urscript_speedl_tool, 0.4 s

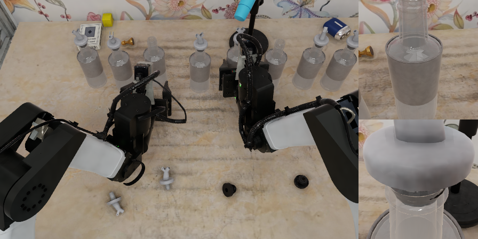R 122 625 548, -5 20 98, 100 -2 5, 68. L -94 628 488, 12 21 97, 99 1 -12, 69. Camera 705, -4 85 52, 100 4 0

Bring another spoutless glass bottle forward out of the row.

speedl(in_tool([-0.006, 0.019, -0.137, -0.02, -0.16, -0.07]), a=5) # right
rq_move(64) # right
speedl(in_tool([0.029, 0.000, 0.109, 0.01, 0.02, -0.02]), a=5) # left
rq_move(60) # left
